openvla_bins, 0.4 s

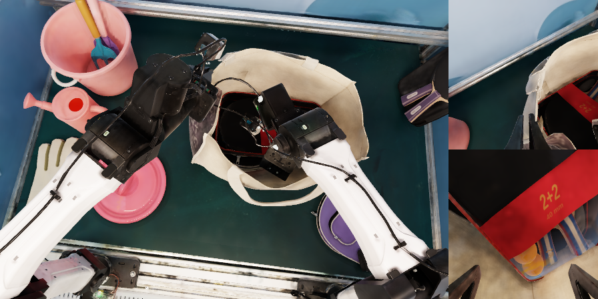R 151 -7 684, 16 4 99, 51 -86 -5, 97. L -35 -147 557, 41 -60 68, 80 60 4, 8. Camera 803, 1 -25 -97

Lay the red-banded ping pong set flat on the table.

130 126 136 138 140 134 254 129 128 128 127 128 129 0
